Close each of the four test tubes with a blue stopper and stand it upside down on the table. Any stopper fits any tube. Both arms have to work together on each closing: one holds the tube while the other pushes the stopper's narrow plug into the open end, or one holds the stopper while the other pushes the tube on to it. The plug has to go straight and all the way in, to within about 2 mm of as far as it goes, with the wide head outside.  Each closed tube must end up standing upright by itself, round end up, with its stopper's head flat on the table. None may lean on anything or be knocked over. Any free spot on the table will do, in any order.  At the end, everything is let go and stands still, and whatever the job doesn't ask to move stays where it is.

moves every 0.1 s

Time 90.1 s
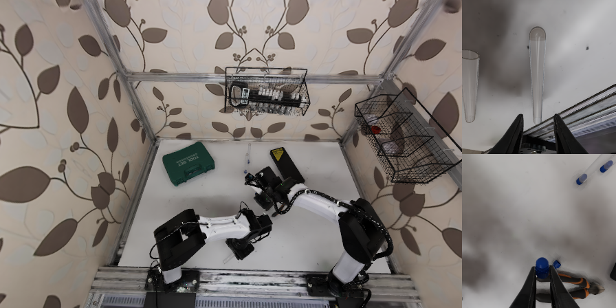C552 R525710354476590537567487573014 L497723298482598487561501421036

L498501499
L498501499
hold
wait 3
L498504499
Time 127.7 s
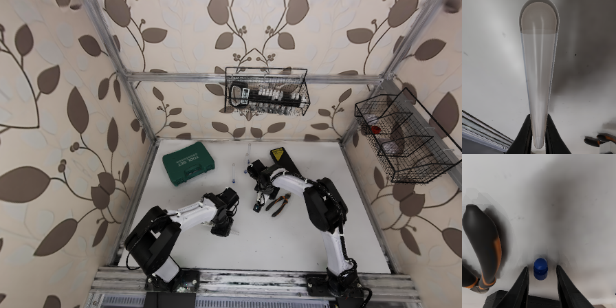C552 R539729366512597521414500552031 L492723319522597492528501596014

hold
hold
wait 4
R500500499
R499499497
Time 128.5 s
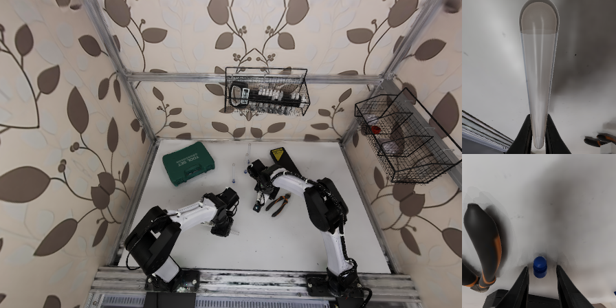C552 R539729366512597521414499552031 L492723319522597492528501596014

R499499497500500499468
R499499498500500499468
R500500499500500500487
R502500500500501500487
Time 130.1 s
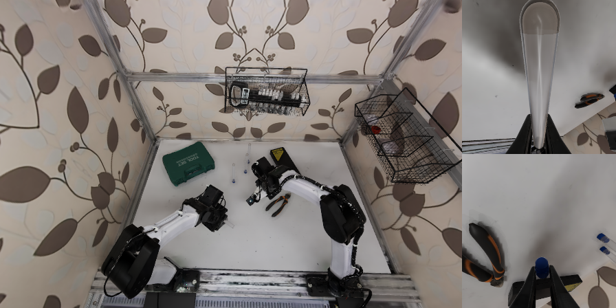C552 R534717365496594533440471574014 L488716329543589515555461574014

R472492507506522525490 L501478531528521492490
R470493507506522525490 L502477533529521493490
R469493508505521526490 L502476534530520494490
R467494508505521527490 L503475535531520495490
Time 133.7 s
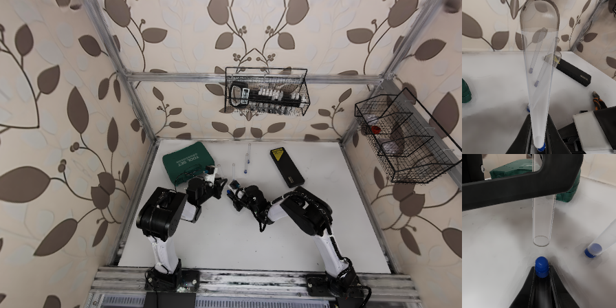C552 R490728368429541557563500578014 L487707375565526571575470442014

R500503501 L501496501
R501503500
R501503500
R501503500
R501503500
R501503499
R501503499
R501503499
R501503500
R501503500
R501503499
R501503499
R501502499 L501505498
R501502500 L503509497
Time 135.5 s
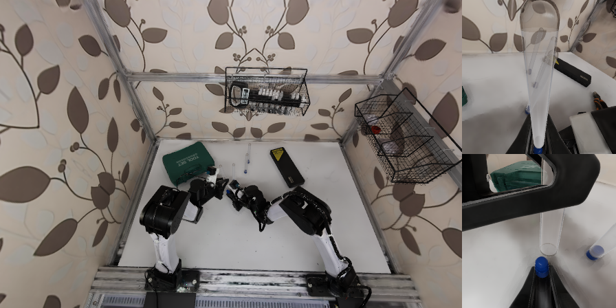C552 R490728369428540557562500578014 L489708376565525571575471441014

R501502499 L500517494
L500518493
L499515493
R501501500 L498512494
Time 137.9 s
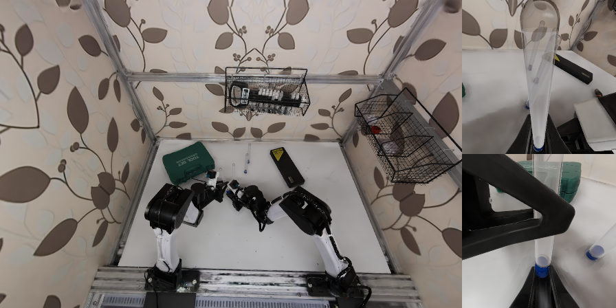C552 R489728369428540557562501578014 L489712374565524572576471441014

L498496498
L500494499
L501496499
L502499499
L502501498
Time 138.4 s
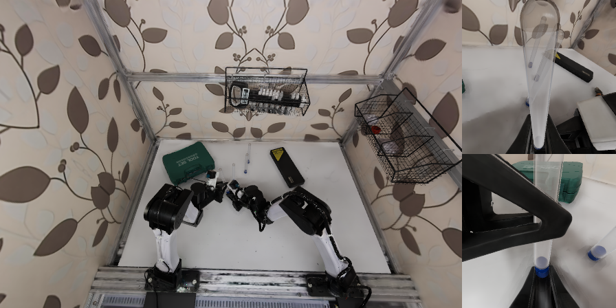C552 R489728368428540556562501579014 L489713374565527571576470442014

L502500499
hold
hold
hold
L501502499
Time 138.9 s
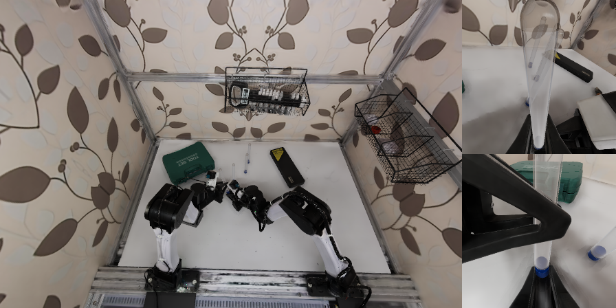C552 R489728368428540556562501579014 L489713374565526571576469442014

L502505499
L502507499
L502508499
L501508498
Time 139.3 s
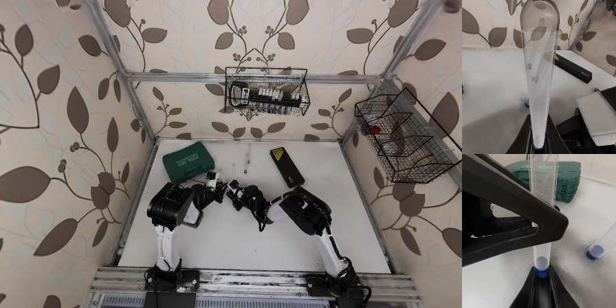C552 R490728369429541557563501578014 L489714374566523572575470441014

L501507498
L501507498
L501507499
L501507499
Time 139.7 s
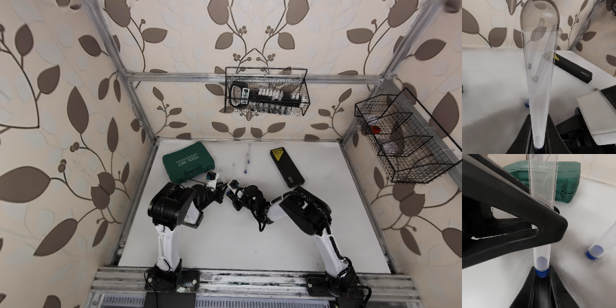C552 R490728369429541557563501578014 L489714374566523572575470441014

L501507499
L501506498
L501506498
L501505498
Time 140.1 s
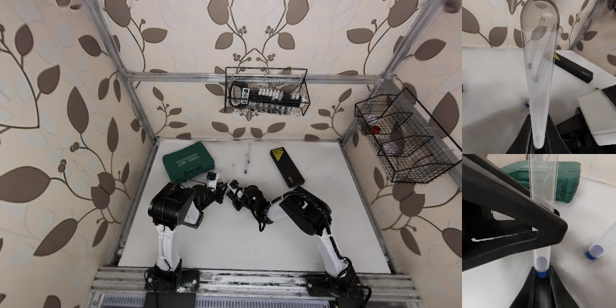C552 R490728369429541557563501578014 L489714374565524572575470441014

L500505499
L500504499
L500504499
L500504499
L500503499
L500503499
L500502499
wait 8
L500503499
L501504499
L501505499
L501505499
L500505499
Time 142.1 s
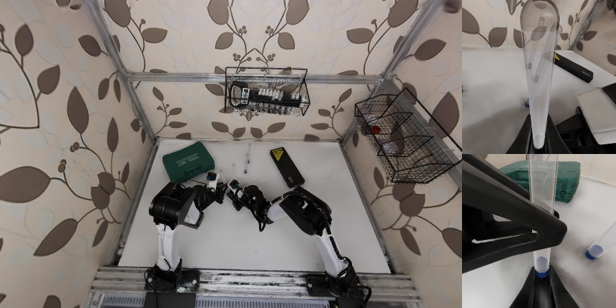C552 R490728369429541557563501578014 L489714373565523572575471441014

L500505499
L500505499
L500505499
L500505499
L500505499
L500505499
L500505499
L500505499
L500505499
L500505499
L500505499
L500505499
L502509498
L503513498
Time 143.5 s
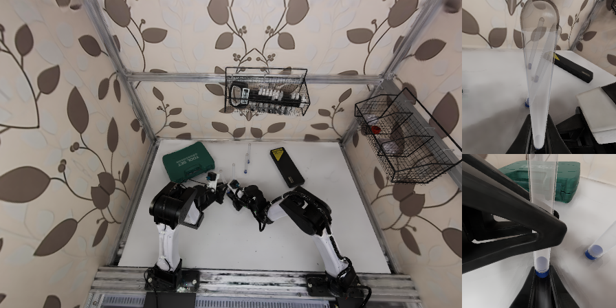C552 R490728369429541557563501578014 L490714374566522572575471441014

R500500499500500499527 L503512498
R500499499500500500527 L502512498
R501495497500500500521 L501510498497500501490
R503492495 L499501500
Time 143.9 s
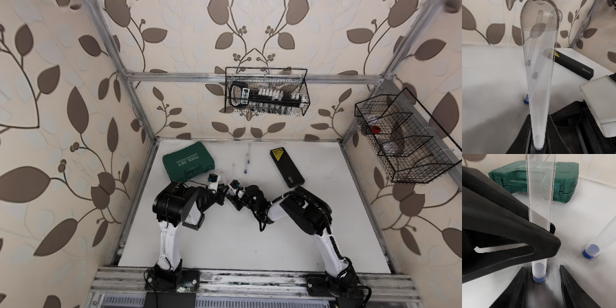C552 R491728369429541558563499578039 L490717373566524571575471440014

R511485488
R516478485 L500500500500499501490
R513479489
R511475493502501504500 L501500499503499504490
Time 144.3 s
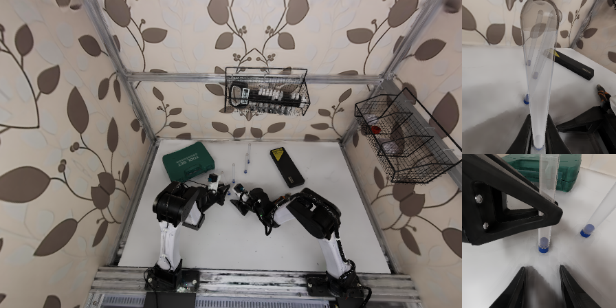C552 R496728362431547555562500578039 L491717373566524572575472440014

R508472496504501506500 L502500498504500506490
R508470496505501506500 L502499497505500507490
R505468500505501507500 L501499497505499507490
R503466504506501508500 L500500496505499507490
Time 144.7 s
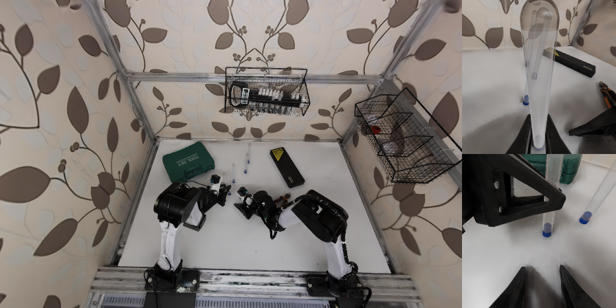C552 R501728357432550553561500579039 L492717372565523573576480439014

R501466506506502509500 L500500497505499507490
R499465507507502509500 L500500496505499507490
R498464507507502510500 L500500497505499507490
R496463509508502510500 L499500497504499505490
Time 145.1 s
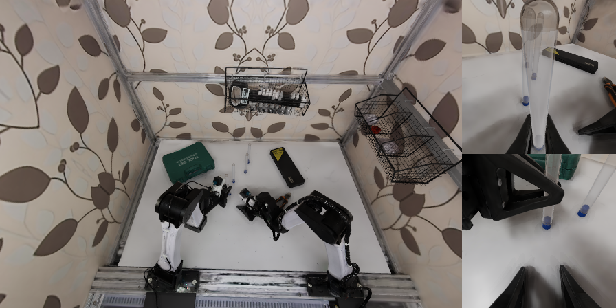C552 R504728355432551553561500579039 L493717371563523574577488437014

R494463512508502510500 L500500496506499507490
R492463514508502510500 L502500495508499509490
R491463515508502511500 L501500496506498508490
R491463515508502511500 L499500498504499505490
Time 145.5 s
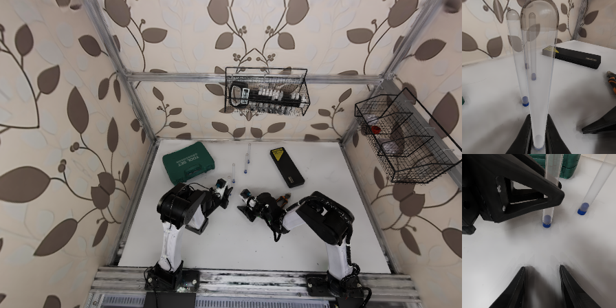C552 R505728354432552552561500579039 L494717371561523576578499437014

R491463515508502511500 L498500499
R490464514508502510500 L497500499
R490468512508501510500 L497500499
R491475510506501508500 L497500499
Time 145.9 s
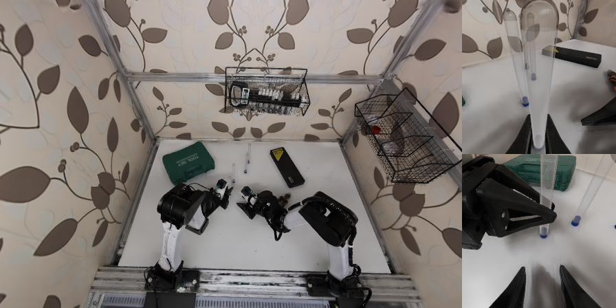C552 R504723356431547555562500578039 L494717370561523576578500437014

R493484507504501506500 L497500499
R496491504502500503500 L497500500
R498496502 L498500500
hold
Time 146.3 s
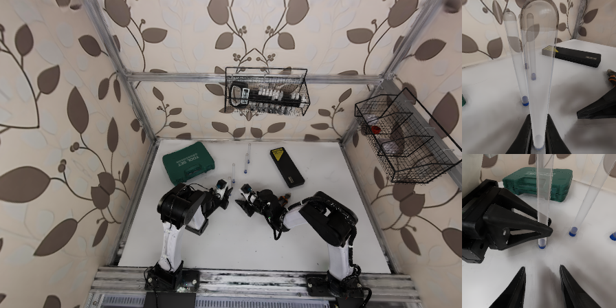C552 R502719358429541557562500578039 L494717370561523576578501437014

hold
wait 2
L500493500499499500539
L502485500500499499539
R501502499 L500478499501500499529
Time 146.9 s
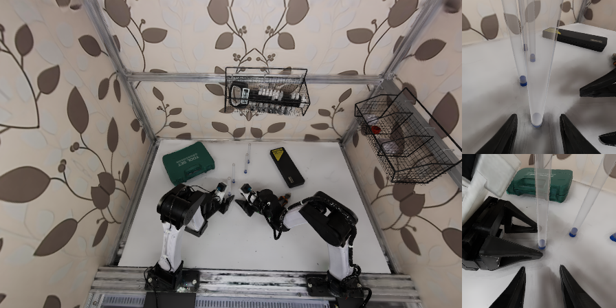C552 R502718358429541557562500578039 L491726366558537572578497438051

R501502499 L503451508512500494500
R501502499 L499442504517500492500
R501502499 L493445497517500492500
R501502499 L489451488514501494500
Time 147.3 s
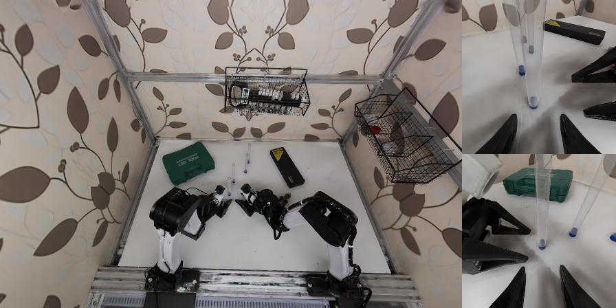C552 R502718358429541557562500578039 L488725360557542571579496439052

R501502499 L487450489513501496500
L494449499515502496500
R501502499 L495443499513502497500
L492439497510502499500
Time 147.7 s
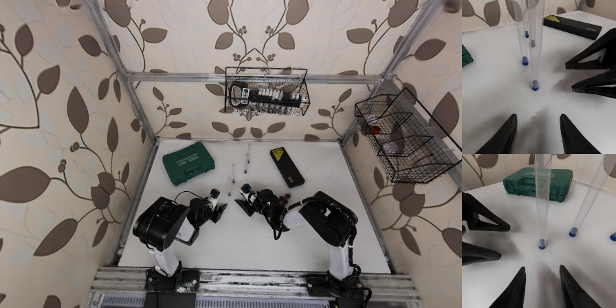C552 R502718358429541557562500578039 L483722354556545570579496439052

L489437494508502499500
L490444495507502499500
L496465498504503500500
L502475503505503499500
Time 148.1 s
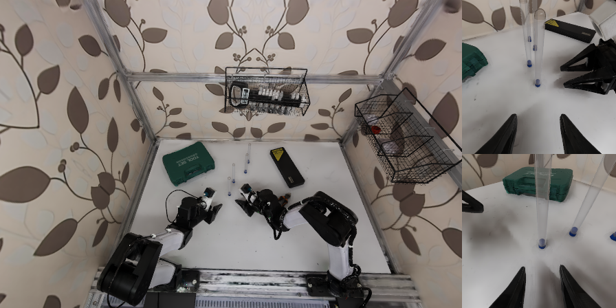C552 R502719358429541557562500578039 L478712349554548569580497440052

L506472511509503497500
L508462518514502495500
L509456521517502494500
L509453523519502493500
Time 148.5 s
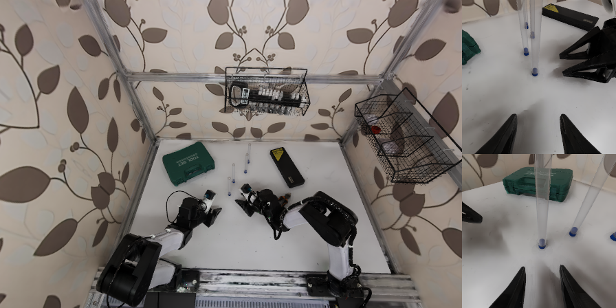C552 R502719358429541557562500578039 L477716346553555564579495439052

L508455522518502493500
L507460519517501494500
L505468514514501495500
L504477510511500497500
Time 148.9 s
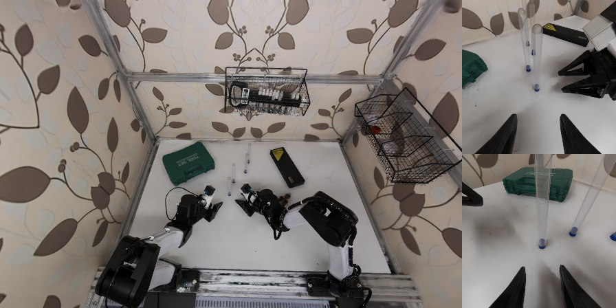C552 R502719358429541557562500578039 L479708350556546569578498437052

L502484507507500498500
L501490505505500498500
L501494503503500499500
L500498501
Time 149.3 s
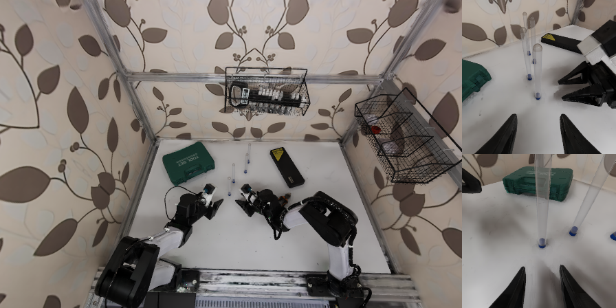C552 R502719358429542557562500578039 L479704352558541571578500437052

hold
L499503499
L499503499
L499503499
L499503499
L499503499
L499503499
L500503499
L500503499
L500503499
L500503499
L500503499
L500503499
L500502499
L500502499
hold
